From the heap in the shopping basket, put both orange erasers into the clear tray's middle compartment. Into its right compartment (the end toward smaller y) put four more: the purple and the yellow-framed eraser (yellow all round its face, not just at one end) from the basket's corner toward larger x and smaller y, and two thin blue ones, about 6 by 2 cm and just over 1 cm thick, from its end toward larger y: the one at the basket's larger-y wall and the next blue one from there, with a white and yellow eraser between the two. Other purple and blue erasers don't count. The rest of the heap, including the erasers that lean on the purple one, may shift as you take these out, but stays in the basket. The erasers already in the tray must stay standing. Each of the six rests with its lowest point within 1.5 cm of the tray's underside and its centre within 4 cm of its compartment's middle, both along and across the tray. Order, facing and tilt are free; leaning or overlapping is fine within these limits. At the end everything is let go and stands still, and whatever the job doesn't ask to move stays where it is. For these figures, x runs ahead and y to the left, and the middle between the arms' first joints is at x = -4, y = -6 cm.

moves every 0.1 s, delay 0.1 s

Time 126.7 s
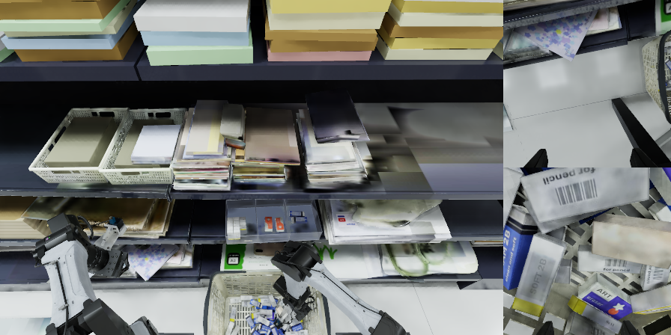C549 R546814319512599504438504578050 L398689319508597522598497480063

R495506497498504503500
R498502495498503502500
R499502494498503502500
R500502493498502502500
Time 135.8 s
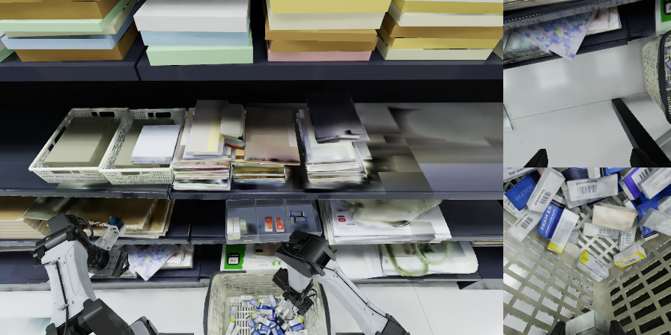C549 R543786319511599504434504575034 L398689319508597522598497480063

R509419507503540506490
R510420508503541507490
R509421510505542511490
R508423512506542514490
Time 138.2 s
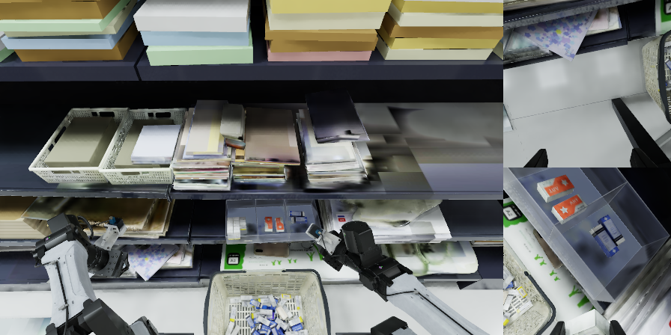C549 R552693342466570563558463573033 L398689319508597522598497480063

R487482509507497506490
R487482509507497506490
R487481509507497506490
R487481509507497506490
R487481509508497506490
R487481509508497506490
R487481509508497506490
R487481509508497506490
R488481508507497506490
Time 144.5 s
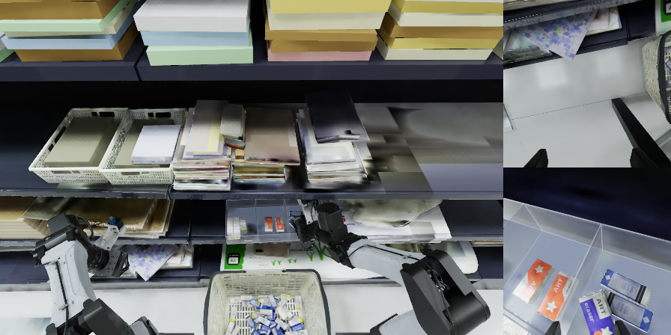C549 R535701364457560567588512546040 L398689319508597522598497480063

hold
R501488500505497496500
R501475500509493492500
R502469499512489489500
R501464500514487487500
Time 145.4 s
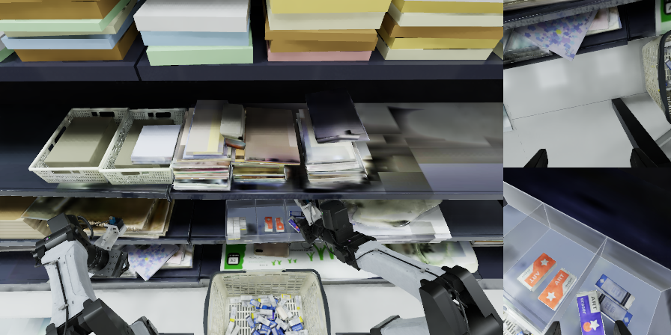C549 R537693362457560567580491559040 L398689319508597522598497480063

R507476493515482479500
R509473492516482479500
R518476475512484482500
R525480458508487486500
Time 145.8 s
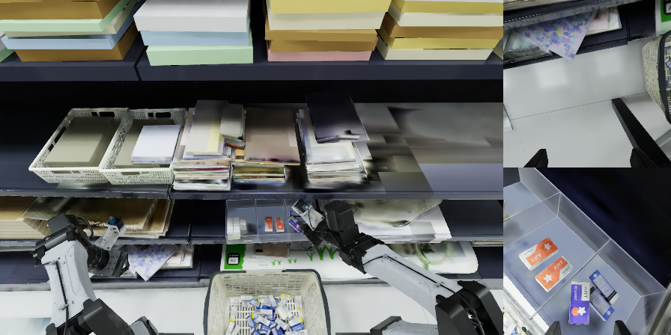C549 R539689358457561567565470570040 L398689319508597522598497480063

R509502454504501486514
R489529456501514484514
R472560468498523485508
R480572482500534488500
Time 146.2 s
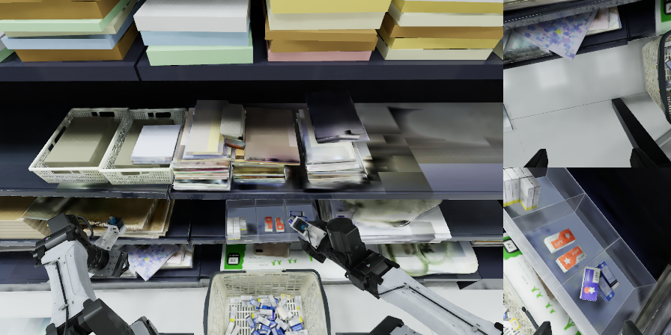C549 R535687343461562568556457571053 L398689319508597522598497480063

R494572497506540496500
R497563503512541504500
R493554506516538513500
R488553507517536519500
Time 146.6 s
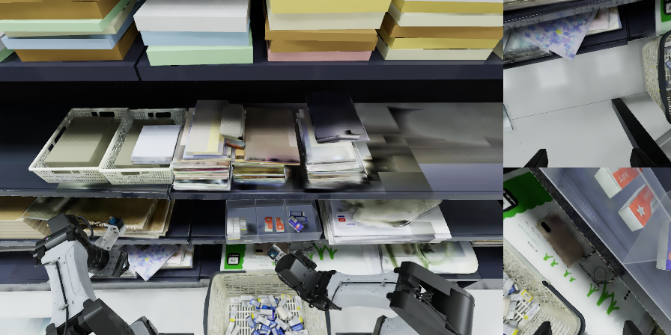C549 R530719335491571570564450558053 L398689319508597522598497480063

R488555506516533522500
R485556505516531524500
R484557504515529528500
R486560503514527530500
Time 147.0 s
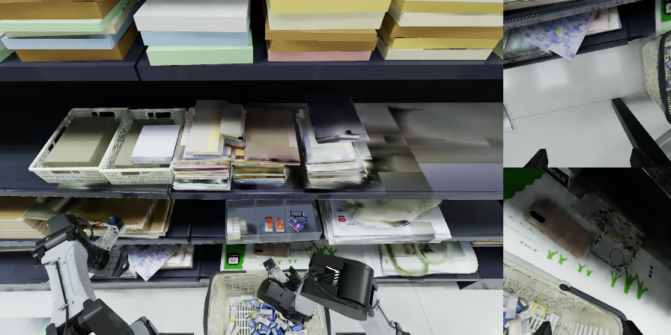C549 R528741333505565575579451537053 L398689319508597522598497480063

R488561503513524534500
R490562503511522537500
R491560503510519541500
R491557503509517544500
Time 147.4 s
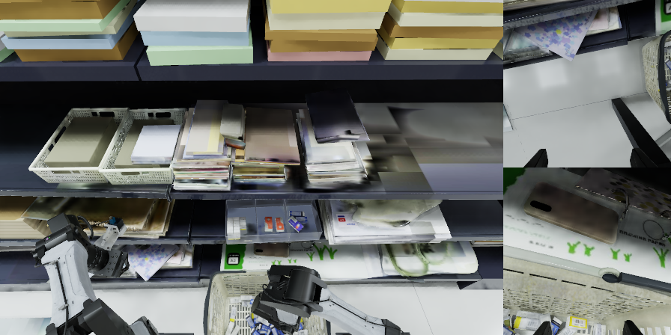C549 R524768331505561579596475513053 L398689319508597522598497480063

R497555502507514544500
R502554500505511543500
R515553496501508529500
R526552492498506516500
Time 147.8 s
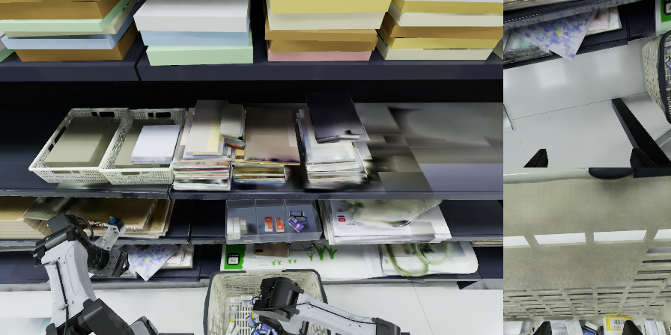C549 R526790330494557582599510500053 L398689319508597522598497480063

R526541493496505507500
R525534493495504502500
R520524494496503500500
R517519495496503499500
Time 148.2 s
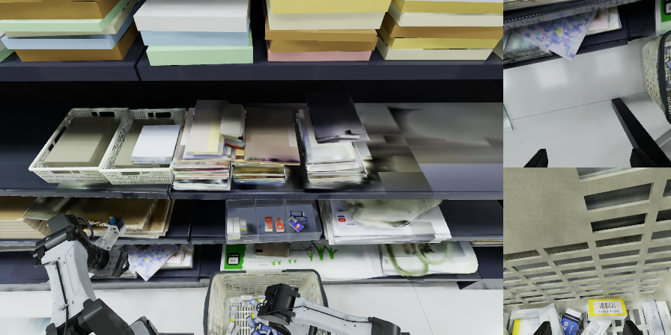C549 R532804327492560579598518496053 L398689319508597522598497480063

R514512496497502499500
R513508497498502498500
R513505498499502497500
R512504498500502497500
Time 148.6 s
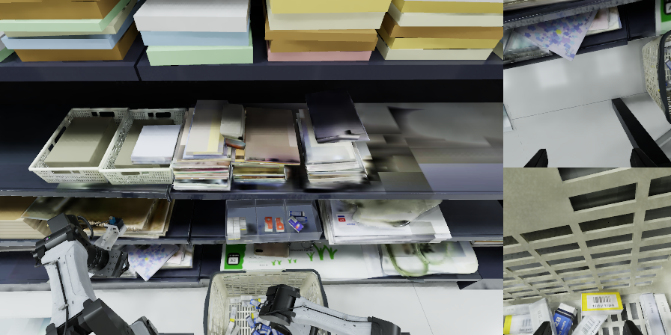C549 R533807326492562578598520495053 L398689319508597522598497480063

R512504498500502497500
R513504498500502497500
R514504498500502497500
R514504498500501496500
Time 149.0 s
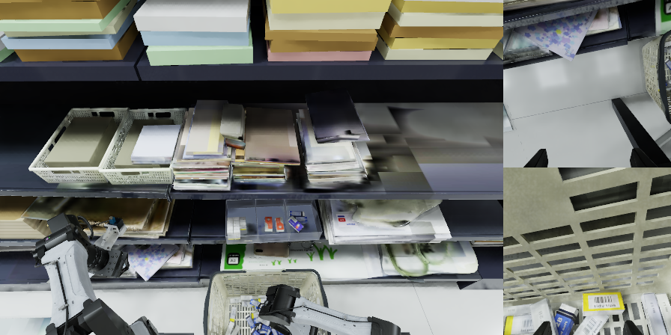C549 R533807326491562578598520495053 L398689319508597522598497480063

R513504499500501496500
R512503499500501497500
R511503499500501497500
R511503499500501497500
R511503499500501497500
R511503499500501497500
R511503499500501497500
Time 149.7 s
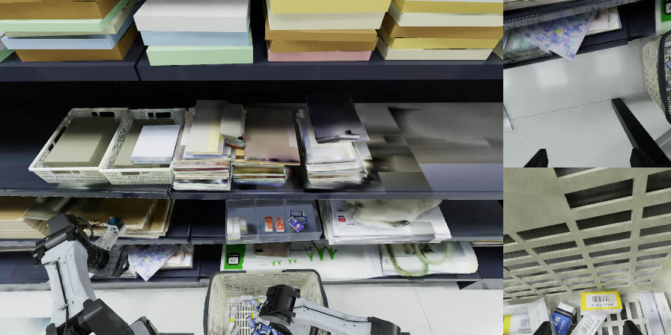C549 R534808326492562578598520494053 L398689319508597522598497480063

R510502499500501497500
R507501499
R504499500
R503499500
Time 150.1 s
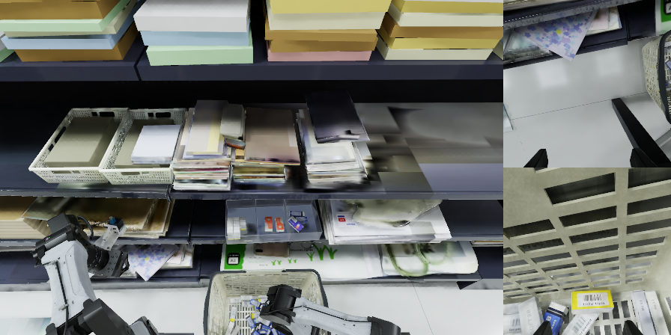C549 R536808326493563578598519494053 L398689319508597522598497480063

R503499500
R504499500
R503499500
R503499500
R503499500
R503499500
R503499500
R503499500
R503508504501499496500
R503517508501497494500
R502520509501498495500
R502518507501499496500
R499510504
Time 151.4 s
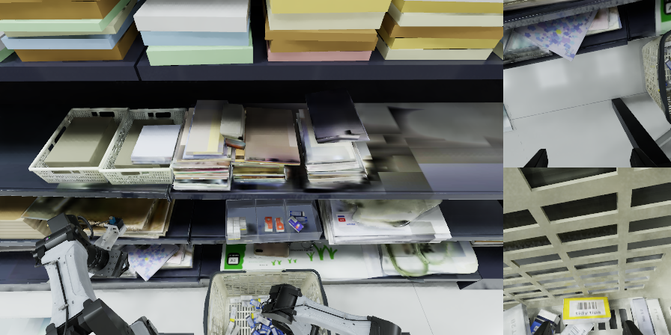C549 R537813328495562578599516494053 L398689319508597522598497480063

R498505502
R499502501
R498501500
hold
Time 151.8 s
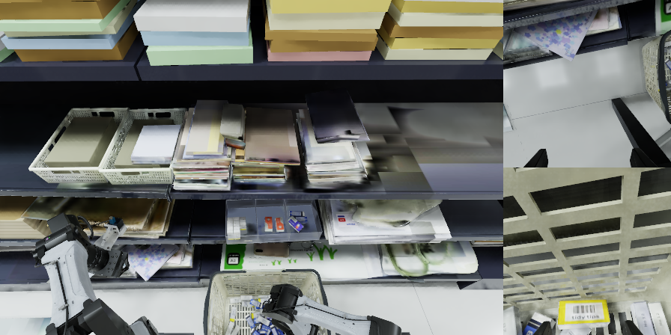C549 R537815329495562578599514495053 L398689319508597522598497480063

hold
hold
hold
hold
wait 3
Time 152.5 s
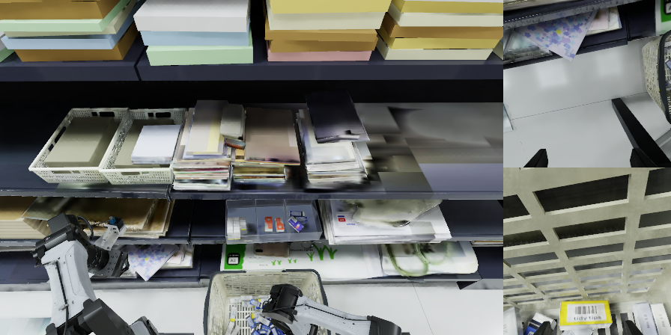C549 R536815329495562578599514495053 L398689319508597522598497480063

R499509503501500501500
R497517505502500502500
R498520506502501503500
R499516506502501503500
R500508504
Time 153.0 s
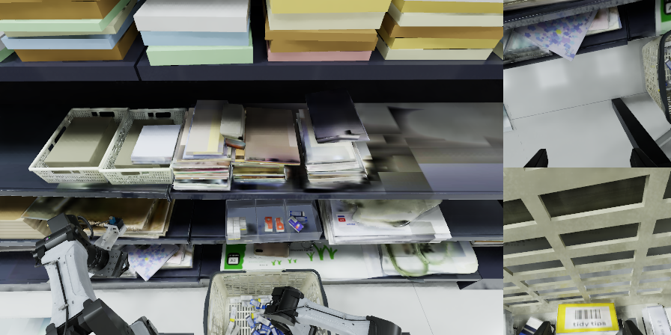C549 R535819331494559580599516495053 L398689319508597522598497480063

R503508498
R502504496
R501503496
R501504496498500501479
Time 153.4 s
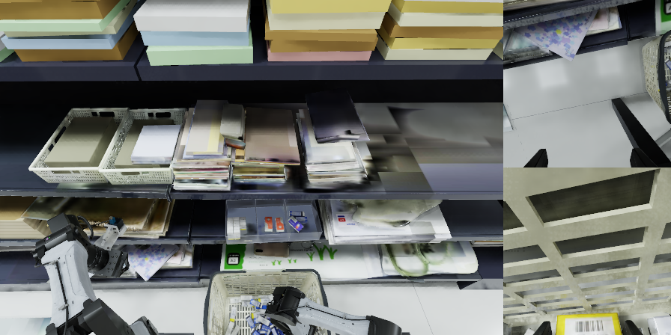C549 R535820332494558581598517495053 L398689319508597522598497480063

R502504497498500501479
R502504497498500501488
R502504497498500501489
R502504496498499501490
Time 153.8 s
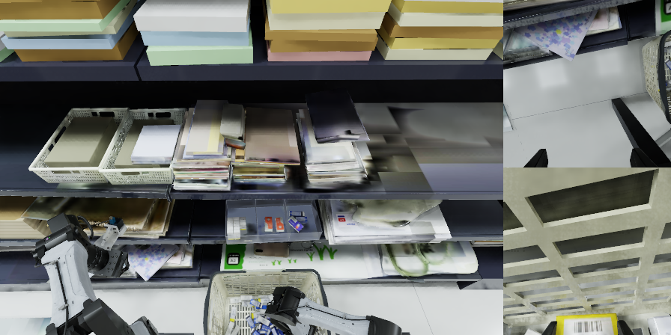C549 R535820332494558581598517495043 L398689319508597522598497480063

R502504496498500500490
R497501499498500501490
R492498502498500502490
R492485501501502504490
R491473500504503505490
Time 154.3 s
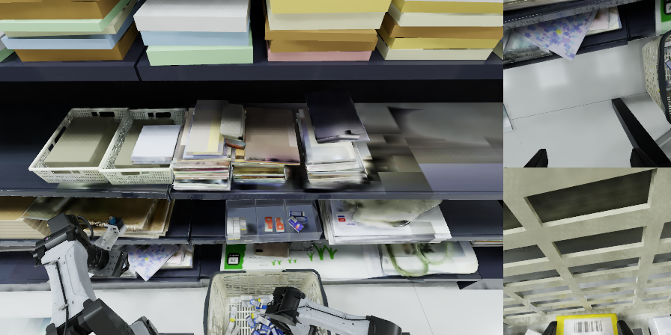C549 R535820332494558581598518494042 L398689319508597522598497480063

R491462496504503505490
R484454495505503507490
R480448491505503508490
R480447487504503507490
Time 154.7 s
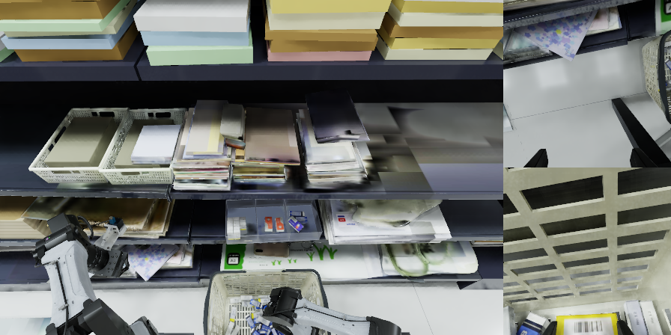C549 R537813328496558581599514494042 L398689319508597522598497480063

R483455488504503506490
R487464490503503505490
R495483493500503503490
R502497493496501501490
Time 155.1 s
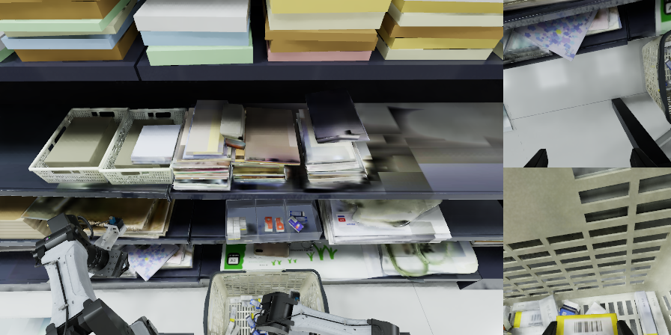C549 R533801323494557582598517495042 L398689319508597522598497480063

R501500496497501501490
R498499497497500502490
R497499498498500502490
R496498498498500502490
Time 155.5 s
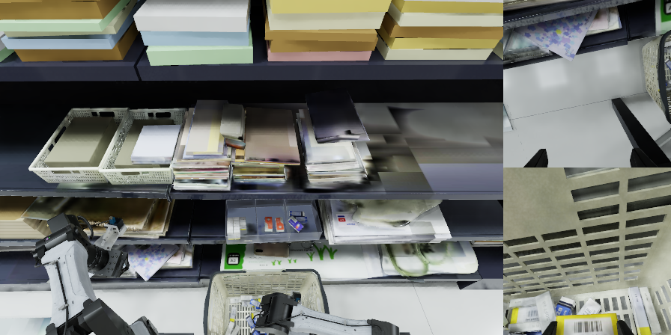C549 R535801322495558581599516494042 L398689319508597522598497480063

R496498499
R496498499498500502490
R496498499498500503490
R496498499498500503490
R496498499
R495497499
R495497499
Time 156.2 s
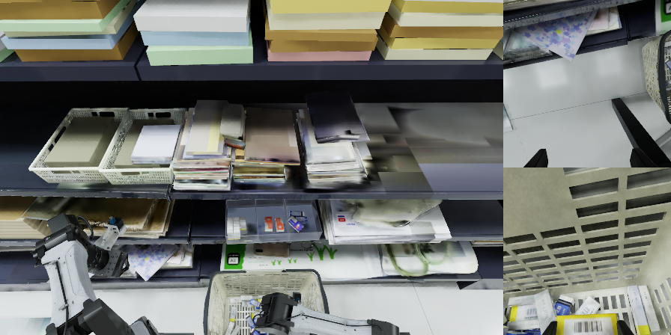C549 R535801322495559581599515495042 L398689319508597522598497480063

R495497499
R495497499
R492487500499501502490
R489478501499502501490
R480455503499503499490
R471437504500503499490
R470423505500504497490
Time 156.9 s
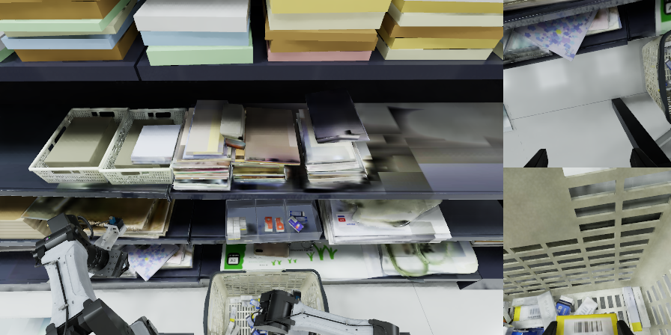C549 R534794322498561579599513493042 L398689319508597522598497480063

R476420505500505495490
R488420505500507491490
R499421505500507488490
R508420505500508486490
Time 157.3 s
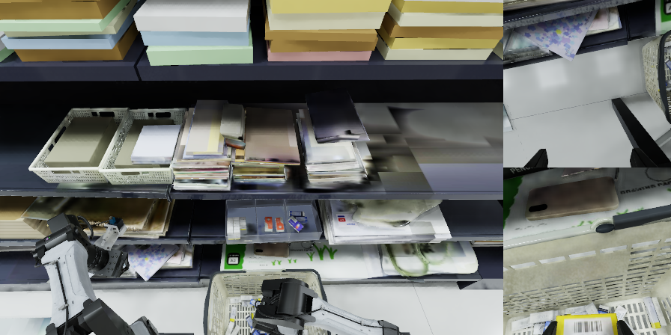C549 R522767324500561579598514489042 L398689319508597522598497480063

R514419506500508485490
R520414509500509486490
R524409510501510487490
R528403511502511489490
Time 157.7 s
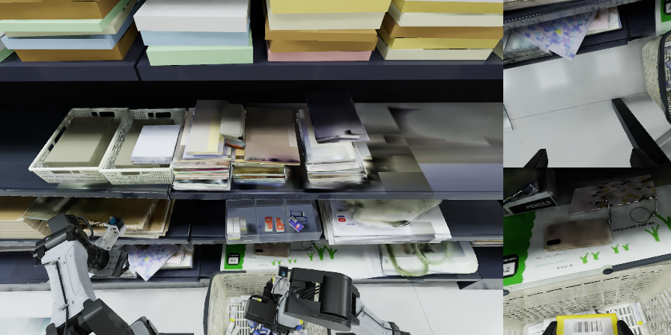C549 R520741327509562578598508483042 L398689319508597522598497480063

R527399510502511491490
R527396506503511492490
R528394503503511493490
R530409504502510489490
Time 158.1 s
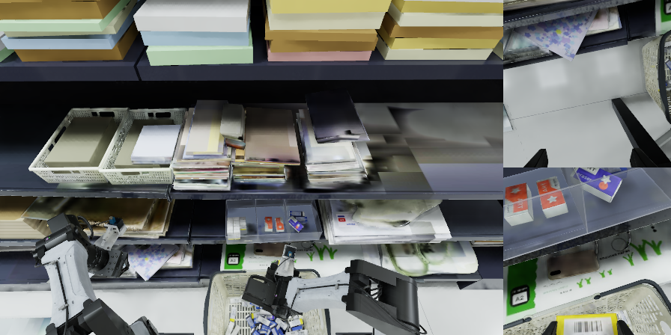C549 R523710330517561578596507473042 L398689319508597522598497480063

R533422507500510485490
R532453517499508482490
R528475525499506483490
R519490527499503486490
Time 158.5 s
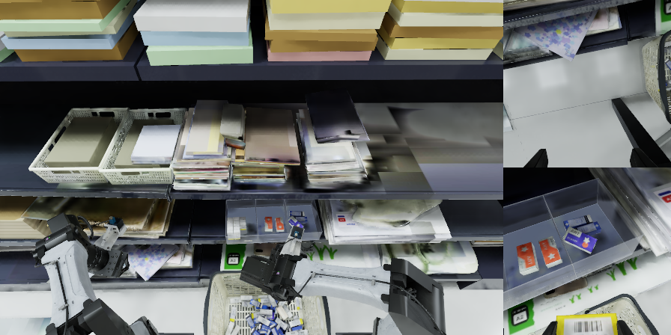C549 R529690335529559575593501464042 L398689319508597522598497480063

R507496527500500490490
R498495522501498494490
R494493519502498497490
R496494512502498497490
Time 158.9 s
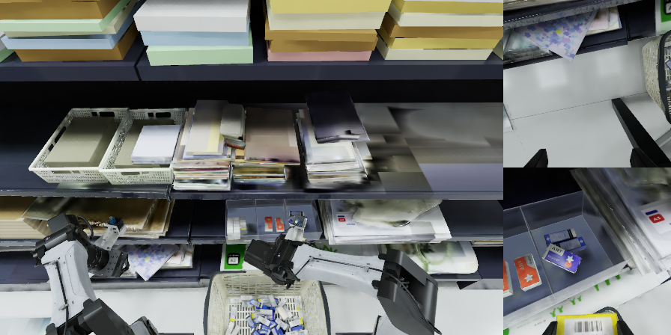C549 R533691342537559572592490461042 L398689319508597522598497480063

R499496507502498497490
R501496504502499497490
R502495503502500498490
R503495503502500498490
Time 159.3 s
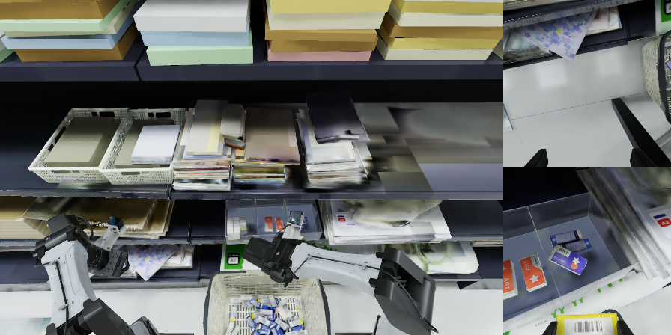C549 R532691343536559573592489463042 L398689319508597522598497480063

R503495502502500498490
R502495502503500498490
R502495502503500498490
R503495502503500498490
R503496502502501498490
R503496502502500498490
R503496502502500498490
R503495502502500498490
R503496502502500498490
